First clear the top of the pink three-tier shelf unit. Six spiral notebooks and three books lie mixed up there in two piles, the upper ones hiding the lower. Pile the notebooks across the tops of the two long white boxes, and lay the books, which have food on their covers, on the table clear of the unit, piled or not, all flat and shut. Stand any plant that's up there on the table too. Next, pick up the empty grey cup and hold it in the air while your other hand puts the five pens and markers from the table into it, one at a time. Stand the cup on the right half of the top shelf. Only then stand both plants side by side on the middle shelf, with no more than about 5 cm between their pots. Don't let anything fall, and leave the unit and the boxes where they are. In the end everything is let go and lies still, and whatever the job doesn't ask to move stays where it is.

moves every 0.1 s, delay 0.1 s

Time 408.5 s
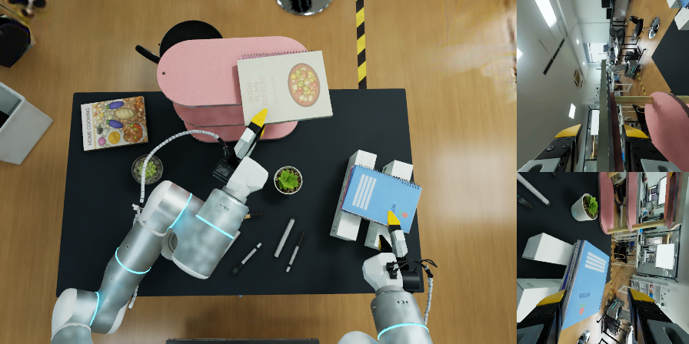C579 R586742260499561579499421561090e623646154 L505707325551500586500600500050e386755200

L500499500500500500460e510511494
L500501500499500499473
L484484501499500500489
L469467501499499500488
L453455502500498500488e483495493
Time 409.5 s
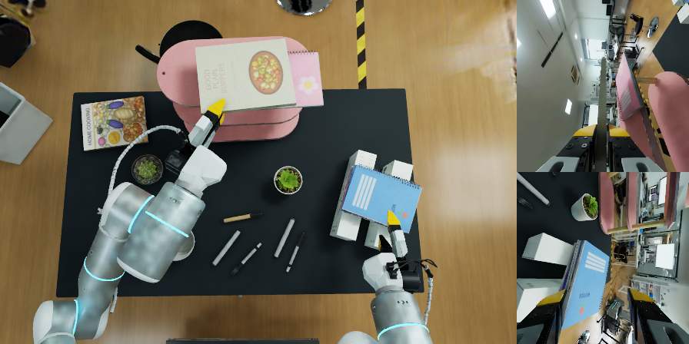C579 R586742260499561579499421561090e623646154 L479688326549506587500600493012e375751195

L441456501500497499490
L441456500500497499490
L441456500
L441456500501497499490
L440458500500497499490
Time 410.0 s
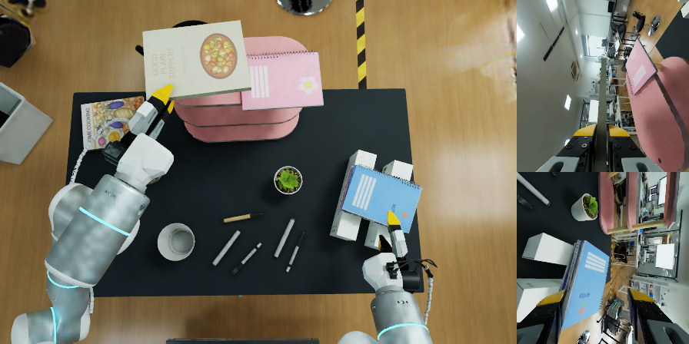C579 R586742260499561579499421561090e623646154 L453671327547509588501599489012e366745192

L440457499500498499490
L439456500500497499490
L439457501500497499490
L459471500
L478485500
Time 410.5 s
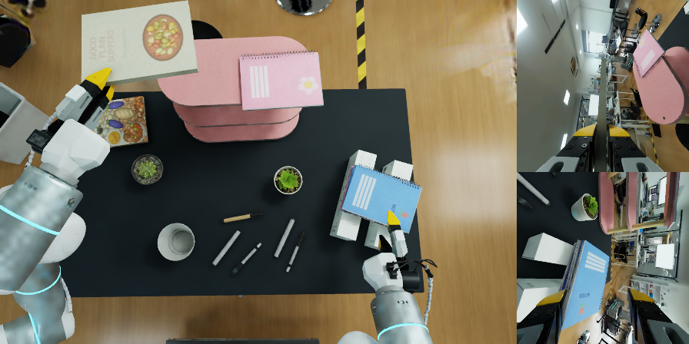C579 R586742260499561579499421561090e623646154 L429655327544512589503599486012e360739191

L494497500
L497498499
L498498499
L498498499
L498498499
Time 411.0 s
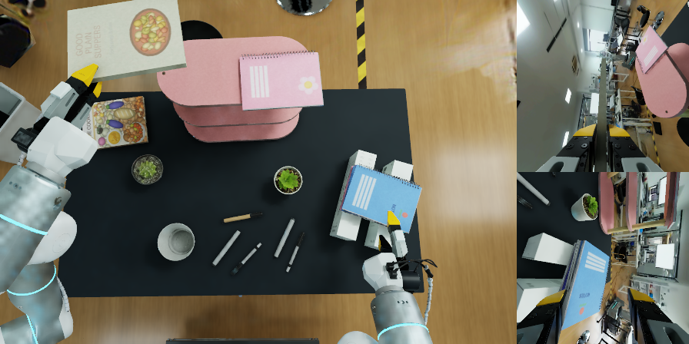C579 R586742260499561579499421561090e623646154 L426653327544511589503599486012e359738191

L498499499
hold
hold
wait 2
L499505502e499501497
L492522507500503501490e495504488
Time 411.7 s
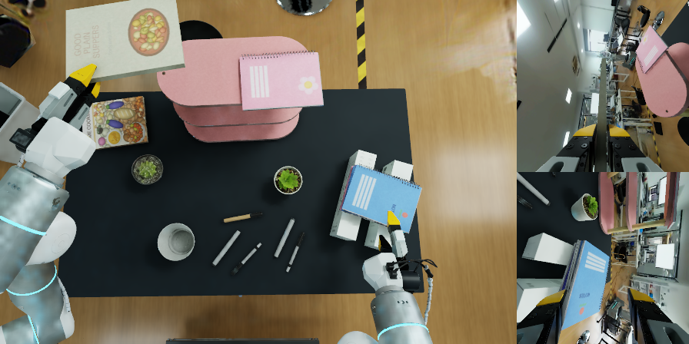C579 R586742260499561579499421561090e623646154 L425652327544510589503599487012e359739190

L481549515499505502490e491509475
L462578524496503500490e488512463
L444599528494500499490e486513455
L430610525493496499490e487512452
L424611519493493499490e489510454
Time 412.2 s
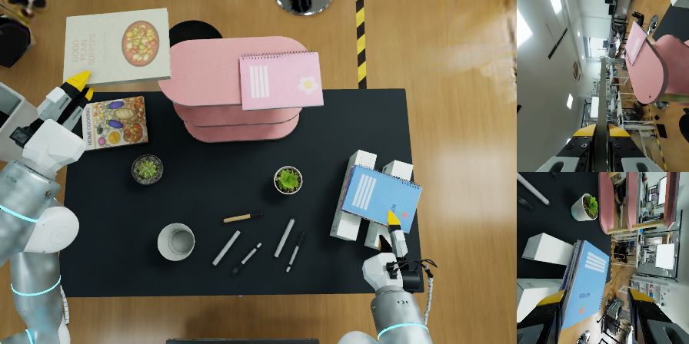C579 R586742260499561579499421561090e623646154 L411674334549507587502600490012e356743178

L431598511493493499490e491507461
L452571505494494499490e494504473
L478537501496497500490e497501487
L496514500
L501503500
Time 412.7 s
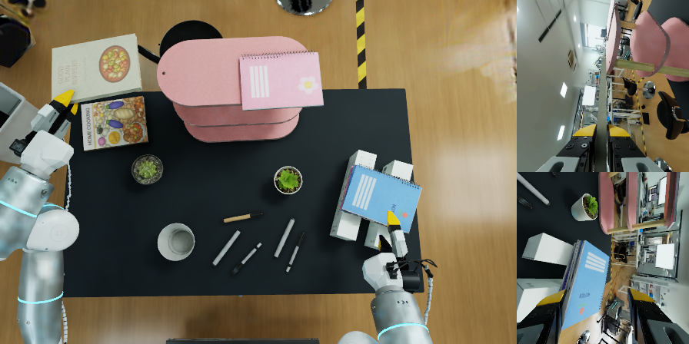C579 R586742260499561579499421561090e623646154 L388705337542512590505599485012e353746164

L501502501
L501502501
L501502500
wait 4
L500501500e500500500
L501503500501501500490e500500499
L501506500502502499490e500500498
L500511499502503499490e500501496
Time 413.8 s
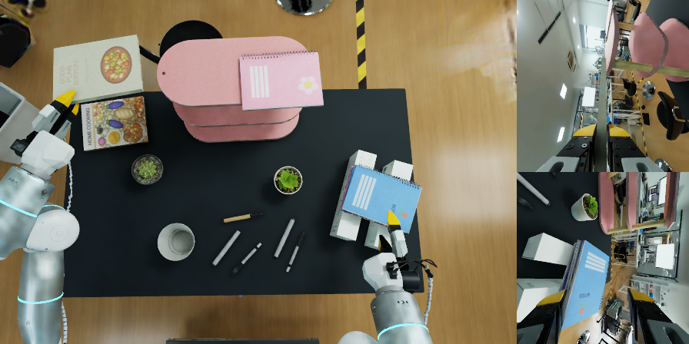C579 R586742260499561579499421561090e623646154 L388706337543511589504599485012e352746164

L499517499502504499490e499501495
L496521500502504498490e499501494
L494528501502503498490e499501493
L491535501501502498490e499501492
L489544500500501498490e498500491
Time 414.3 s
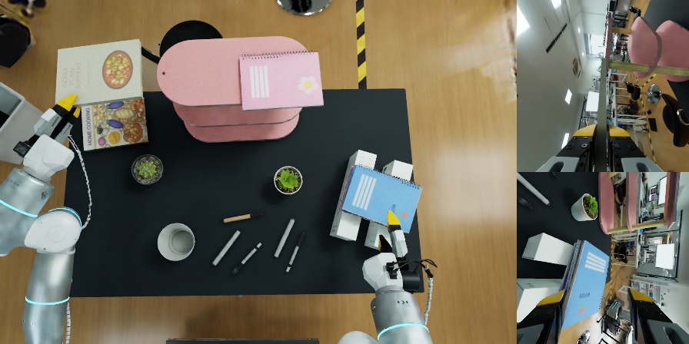C579 R586742260499561579499421561090e623646154 L386713337549505587505599491012e352746162

L485551500500499498490e498500490
L483560499e499501490
L484567498497498498490e499501490
L482571496496497499490e499500491
L484574493495497500490e498500491
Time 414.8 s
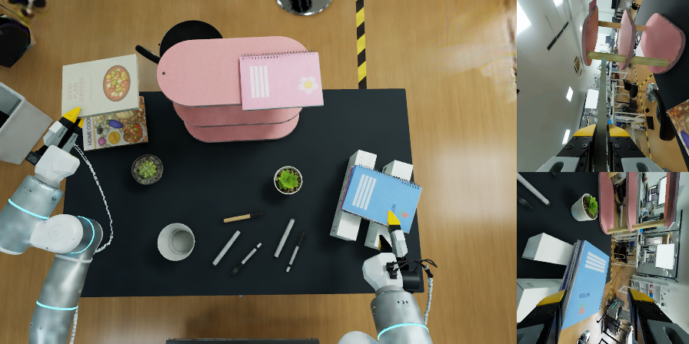C579 R586742260499561579499421561090e623646154 L376738338547503588508599493012e352747158

L485575490494496501490e498500491
L487574487493496501490e499500492
L491569485493497502490e499500492
L493562485494498502490e499500493
L494551486495498501490e499499494
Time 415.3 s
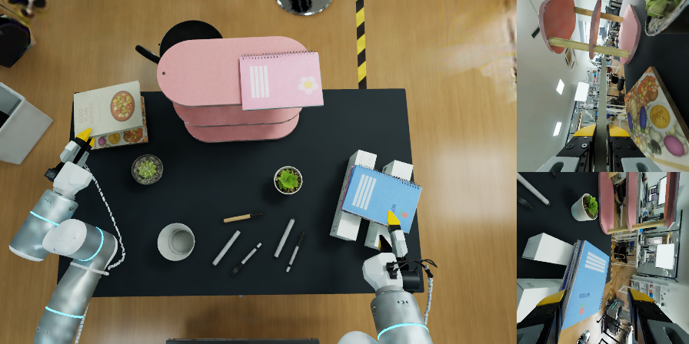C579 R586742260499561579499421561090e623646154 L369772333541512591507599484012e351746154

L496538488496499501490e499499496
L499522492497500501490e499499497
L500509496e500500499
L500503499
hold
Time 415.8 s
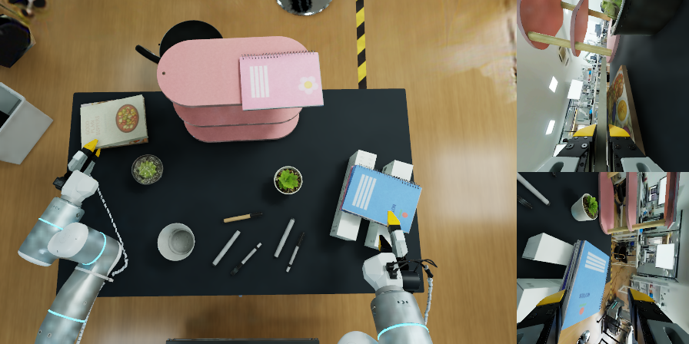C579 R586742260499561579499421561090e623646154 L367785329540517590506598480012e350746153

hold
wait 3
L502499504494500504540
L504498509489501509540
L511490515488504512540
L519489517487505512540
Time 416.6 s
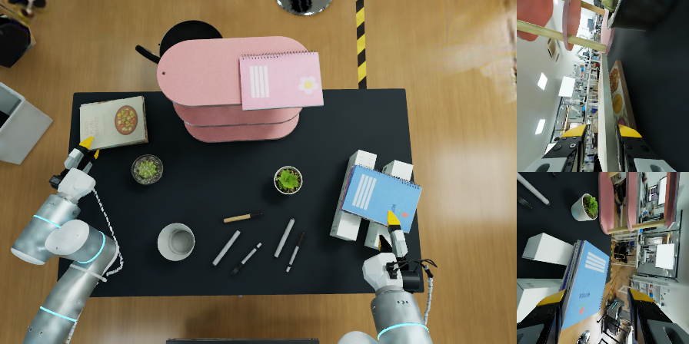C579 R586742260499561579499421561090e623646154 L365786330537529589500595469048e346735159

L520492517487505512540
L521493517487506513540
L520494516486506513540
L518493515486506513538
L514495505492505509522
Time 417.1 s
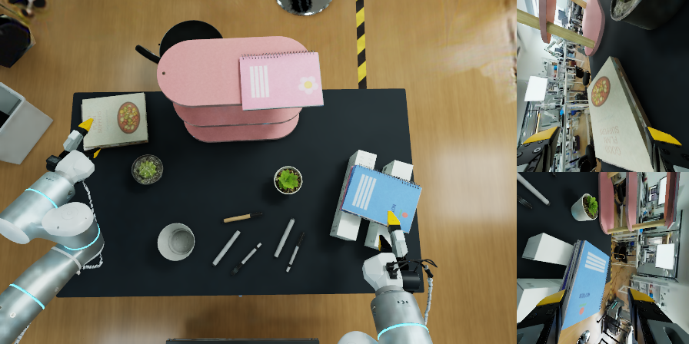C579 R586742260499561579499421561090e623646154 L367782336532555577483583447124e339702179

L510499494497504504508
L502503485
L495500483
L493499484
L494499485499500501500
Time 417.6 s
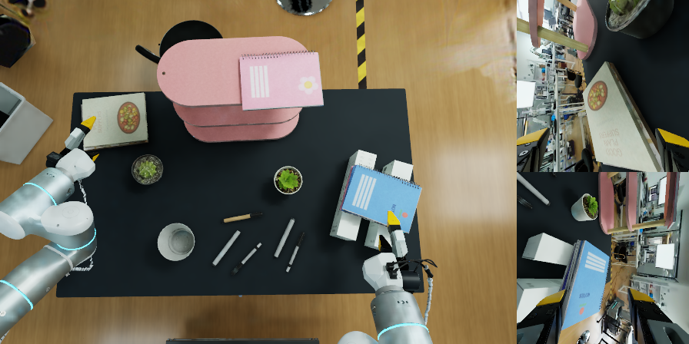C579 R586742260499561579499421561090e623646154 L369781333532561573476579444139e340689183

L495498488
L495480485
L493462480
L494468487
L499486494
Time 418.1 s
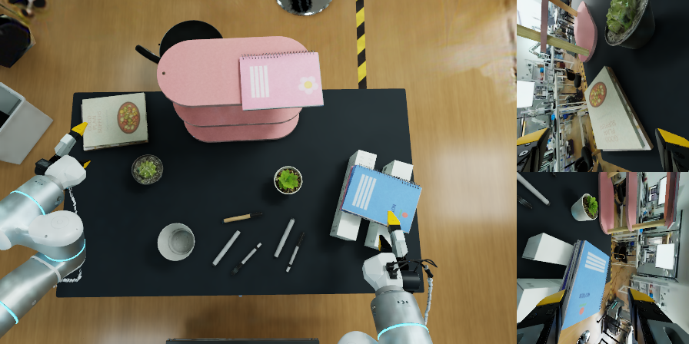C579 R586742260499561579499421561090e623646154 L365773326531562572475578443139e337681178

L504499498
L503499499
L502499500
L502499500
hold
hold
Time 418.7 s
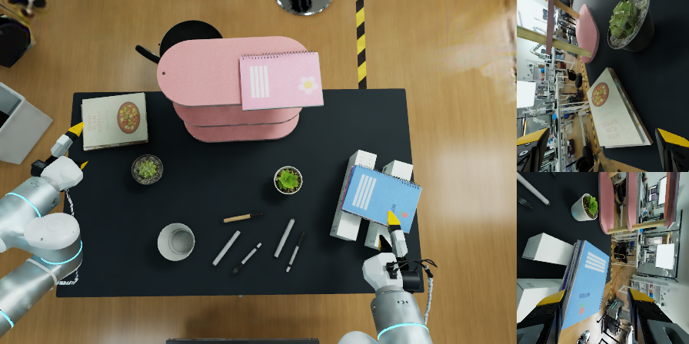C579 R586742260499561579499421561090e623646154 L365771325531562572475579443139e337679176

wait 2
R500499502e499499501
R500495510502499500500e499499504
R499489521506499500500e498500510
R500483533509499499500e498503518
R496480541511498499500e497504524
R491475548513496500500e496504527
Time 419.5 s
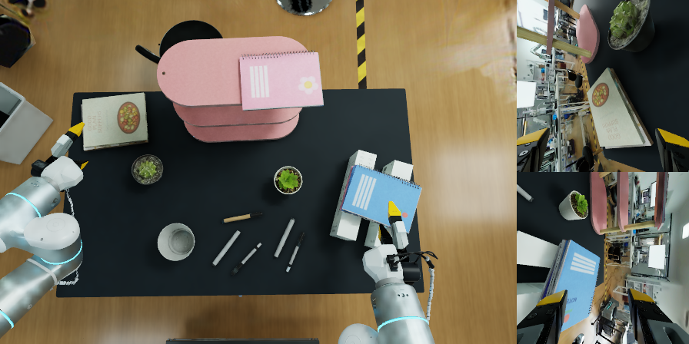C579 R585737269497554584499416554090e622646159 L365771325531562572475579443139e337679176

R487473553514495500500e494504530
R483470556515494501500e492506533
R474468557516492501500e491507536
R470469556516490501500e489507538
R463470554515489502500e486508539
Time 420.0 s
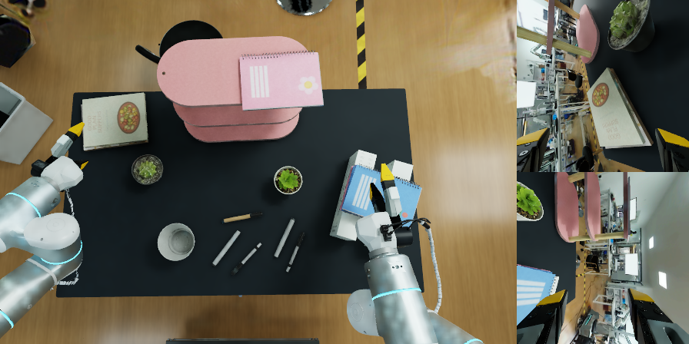C579 R575723293486531594499405531090e619649174 L365771325531562572475579443139e337679176

R461472552514488501500e484508539
R455475548513487502500e483509540
R456480545512487501500e481510539
R455484540510487500500e480511537
R456487537509487500500e479510535
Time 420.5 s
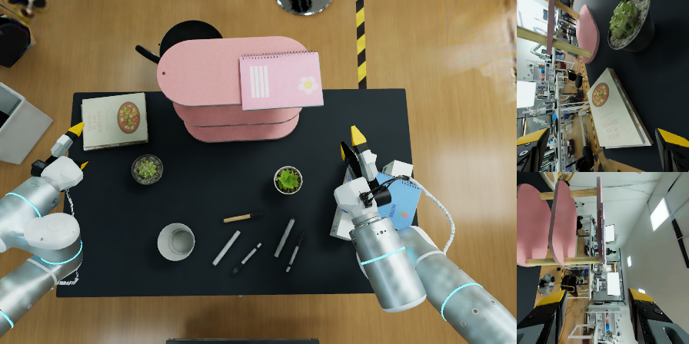C579 R553712315464510593501401511090e611653192 L365771325531562572475579443139e337679176

R459491534507488500500e479510533
R463494531506489499500e479509530
R467496528505490499500e480509527
R471498525504492499500e481508523
R477498522503494499500e483507519
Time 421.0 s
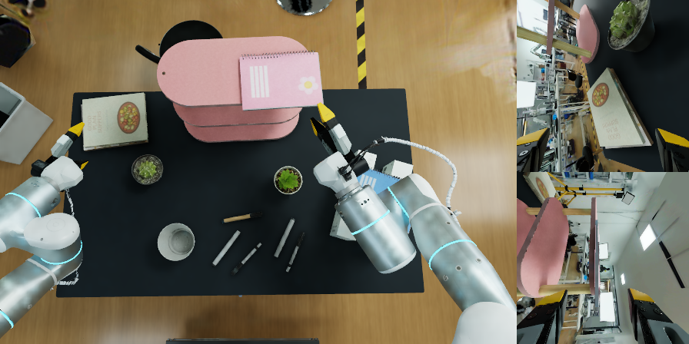C579 R534710329446501584501400502090e602657206 L365771325531562572475579443139e337679176

R481500517501495499500e486505515
R487500513501496499500e490503511
R492498508e493503507
R497498504e497502504
R498499501
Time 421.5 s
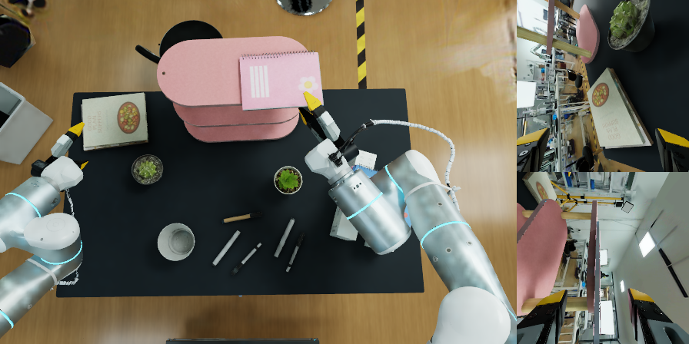C579 R528710335440500580500400500090e596659212 L365771325531562572475579443139e337679176

hold
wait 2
R499499501500500500460
R499499501500500500460
R500500500500500500460
R500500500500500500460
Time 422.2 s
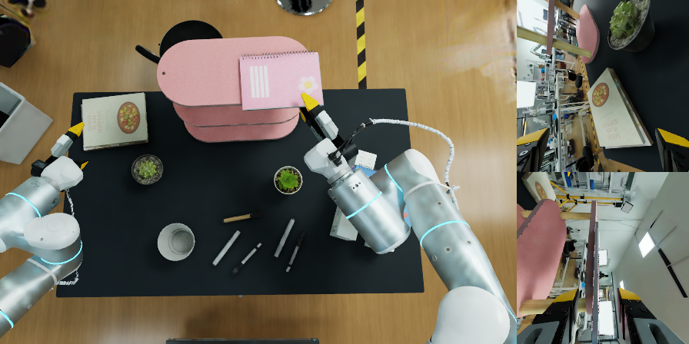C579 R527710336440500580500400500051e596659212 L365771325531562572475579443139e337679176

R501500500500500500460
R501500500500500500471
R508484487499502500489
R515468474498503500491
R523460462498505501491
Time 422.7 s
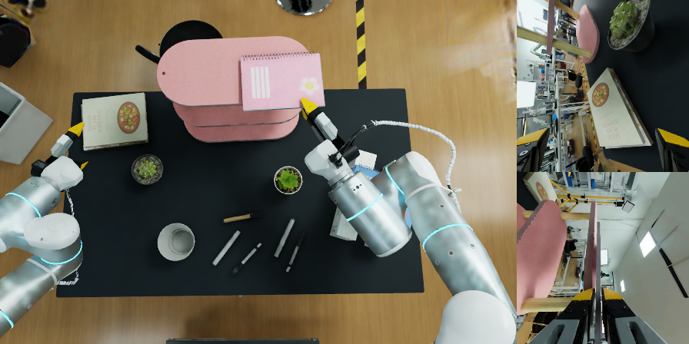C579 R528707333441502581499400501009e598656209 L365771325531562572475579443139e337679176

R525462458498506501491
R524466453497506503491
R524465453497506502491
R515478470498503502491
R505489488
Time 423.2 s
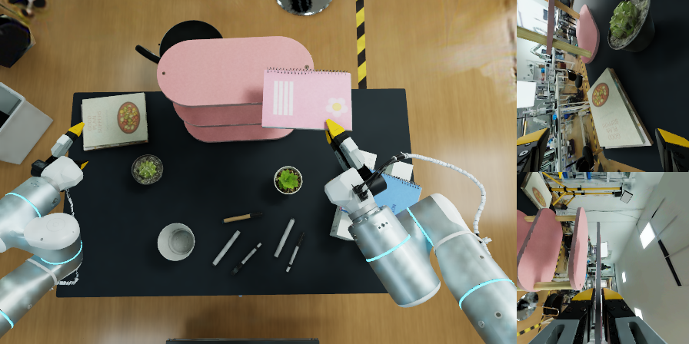C579 R540690313449505586501400506009e607639187 L365771325531562572475579443139e337679176

R499497499
R498498499
hold
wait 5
R520507495500503500491e509505490
R569529477500510499491e531522465
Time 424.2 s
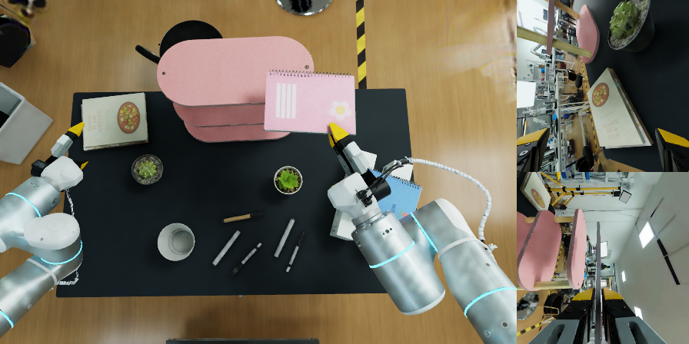C579 R541689312450504586501400505009e609639182 L365771325531562572475579443139e337679176

R621570447496518499491e553547433
R591560456495514500491e538535447
R587584435492515502491e535548438
R577611409490515503491e534570424
R560598424489512504491e524553440
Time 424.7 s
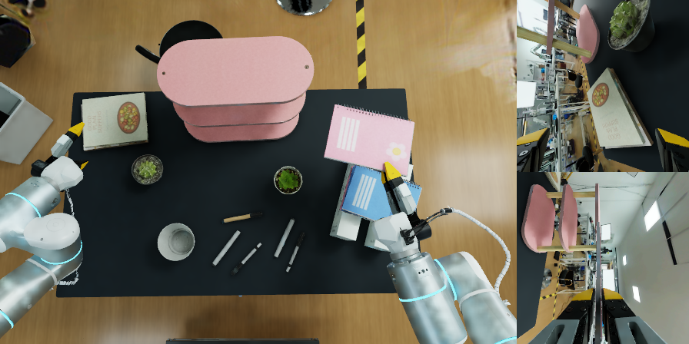C579 R582717289470508595501400509009e625656160 L365771325531562572475579443139e337679176

R532581431490510504491e511543450
R512557448494506503491e506536463
R506549459493504505491e504525474
R504511489
hold
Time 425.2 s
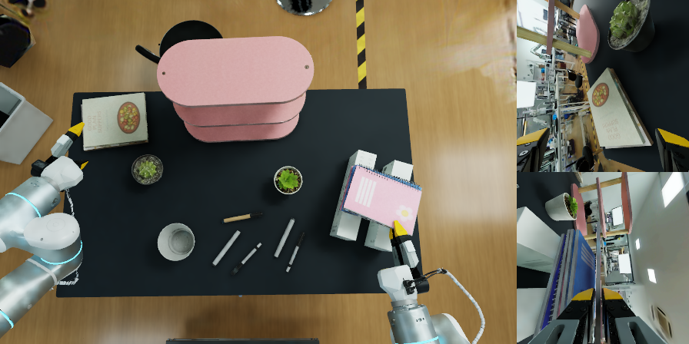C579 R596750261481520596509403522009e632677138 L365771325531562572475579443139e337679176

hold
hold
R499500503493499496540
R498500507486498493540
R497497508483497492540
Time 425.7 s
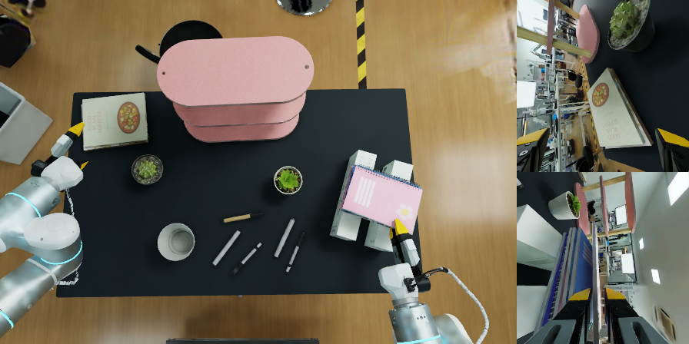C579 R596751262482527595506404528027e630670140 L365771325531562572475579443139e337679176

R494498507483497492540
R494499507483497491538
R493499507483497492524
R496499499488497493509
R498502491493496494500
